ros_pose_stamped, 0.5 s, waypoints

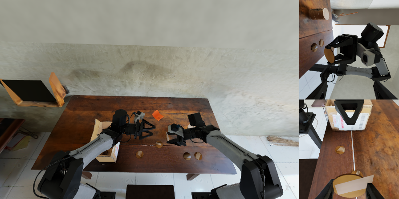R 281 -81 168, 4 84 -54, 100 -5 0, 48. L 288 19 240, 1 -99 -16, 0 -16 99, 72. Camera -49 47 867, 67 -2 -74, 0 -100 3
right_pose: {position: {x: 0.2814, y: -0.0809, z: 0.1680}, orientation: {x: -0.635, y: -0.603, z: -0.349, w: 0.333}}
right_gripper: {position: 0.0481}
left_pose: {position: {x: 0.2877, y: 0.0190, z: 0.2403}, orientation: {x: 0.760, y: 0.003, z: 0.002, w: 0.650}}
left_gripper: {position: 0.0720}

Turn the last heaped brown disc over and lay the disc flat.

right_pose: {position: {x: 0.2544, y: -0.1090, z: 0.1085}, orientation: {x: -0.683, y: -0.651, z: -0.233, w: 0.233}}
right_gripper: {position: 0.0417}
left_pose: {position: {x: 0.2858, y: 0.0487, z: 0.2456}, orientation: {x: 0.792, y: 0.002, z: -0.010, w: 0.610}}
left_gripper: {position: 0.0722}
